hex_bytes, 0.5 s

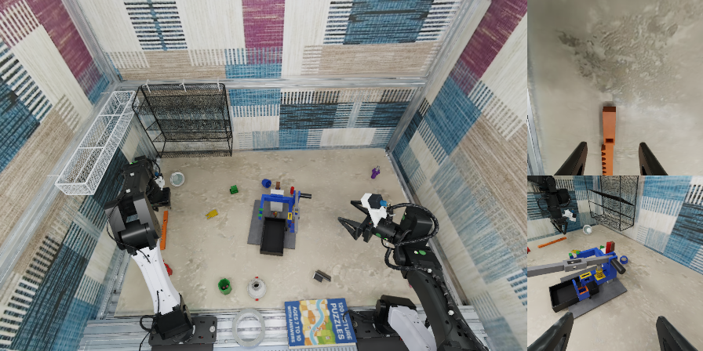R 248 689 394, -74 21 64, 66 2 75, 73. L -415 862 517, 0 100 2, 98 -1 18, 44. Camera 915, -2 79 62, 100 2 0

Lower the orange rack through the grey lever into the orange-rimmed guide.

80080080080080080032C801802882800800800841
